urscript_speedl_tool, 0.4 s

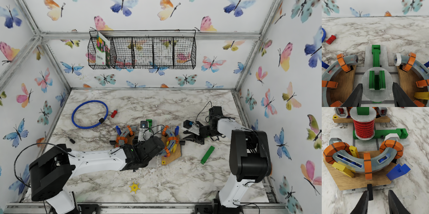R 127 792 455, -76 63 16, 14 -9 99, 32. L -69 747 423, 2 52 85, 100 1 -2, 46. Camera 883, 0 78 63, 100 0 0

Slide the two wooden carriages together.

speedl(in_tool([-0.006, 0.010, -0.032, 0.11, -0.36, -0.09]), a=5) # right
rq_move(170) # right
speedl(in_tool([0.100, -0.002, -0.070, -0.13, -0.17, 0.29]), a=5) # left
rq_move(128) # left
